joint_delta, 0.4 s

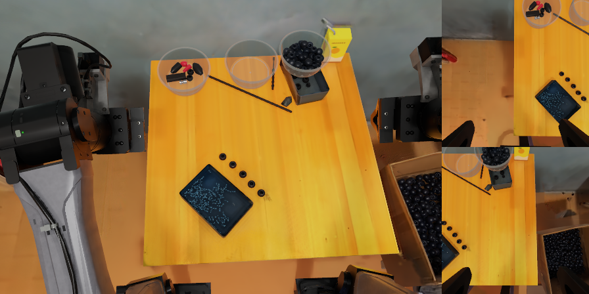R joints -14 76 99 -84 -7 -13, 274 -248 320, 50 0 -87, 0 -100 0, 92. L joints 12 77 100 -85 6 10, 274 245 312, 46 1 -89, 2 -100 0, 91. Camera 8 59 834, 40 0 -92, -4 -100 -2

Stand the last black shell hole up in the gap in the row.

R500500500500500500501 L500494502508501499501
